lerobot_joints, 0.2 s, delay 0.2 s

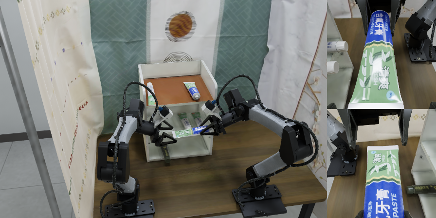R joints 20 57 52 -46 -58 -43, 164 -58 254, 1 91 -41, 100 -5 -7, 38. L joints -16 58 52 -52 62 54, 161 69 252, -1 -92 -39, -100 0 1, 87. Camera -862 248 1061, 83 -12 -55, -15 -99 -1
{"right_j1.pos": 19.9, "right_j2.pos": 57.2, "right_j3.pos": 52.0, "right_j4.pos": -46.4, "right_j5.pos": -58.5, "right_j6.pos": -42.8, "right_grip.pos": 40, "left_j1.pos": -16.2, "left_j2.pos": 57.6, "left_j3.pos": 52.1, "left_j4.pos": -51.8, "left_j5.pos": 62.4, "left_j6.pos": 54.0, "left_grip.pos": 94}

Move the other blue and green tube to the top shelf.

{"right_j1.pos": 20.5, "right_j2.pos": 53.2, "right_j3.pos": 61.6, "right_j4.pos": -47.7, "right_j5.pos": -48.4, "right_j6.pos": -29.4, "right_grip.pos": 0, "left_j1.pos": -10.6, "left_j2.pos": 57.4, "left_j3.pos": 52.9, "left_j4.pos": -58.7, "left_j5.pos": 64.6, "left_j6.pos": 59.3, "left_grip.pos": 95}
